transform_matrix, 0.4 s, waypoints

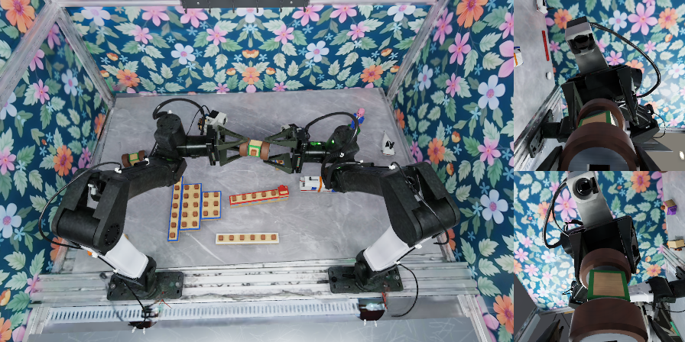R 285 -40 259, 2 100 6, -29 6 -96, 66. L 303 30 255, 1 -100 -1, 0 -1 100, 52. Camera -148 10 877, 51 -2 -86, -3 -100 1
right matrix: 0.957 -0.288 0.021 0.285 -0.003 0.062 0.998 -0.040 -0.289 -0.956 0.059 0.259; gripper: 0.066
left matrix: 1.000 0.001 0.006 0.303 0.006 -0.008 -1.000 0.030 0.000 1.000 -0.008 0.255; gripper: 0.052

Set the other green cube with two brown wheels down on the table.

right matrix: 0.959 -0.283 0.022 0.285 -0.006 0.057 0.998 -0.039 -0.284 -0.957 0.053 0.256; gripper: 0.024
left gripper: 0.011
